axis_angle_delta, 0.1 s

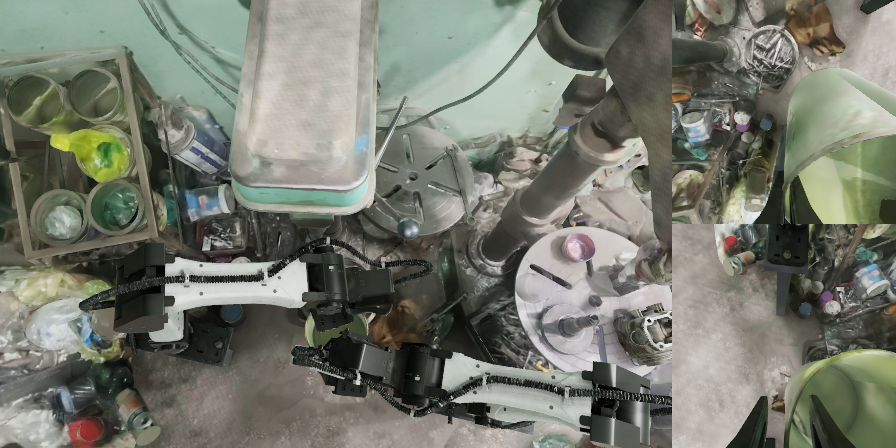R 5 2 103, 2 62 -78, 99 7 8, 31. L 108 18 110, 10 3 -100, -88 -47 -10, 4. Camera -70 -34 1041, 34 7 -94, 20 -98 0

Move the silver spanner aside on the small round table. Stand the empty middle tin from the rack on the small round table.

right position: 0.0 -0.2 -0.2; rotation: -0.89 0.16 -0.42 0.7; gripper: 3.0
left position: 0.0 0.0 0.0; gripper: 0.0
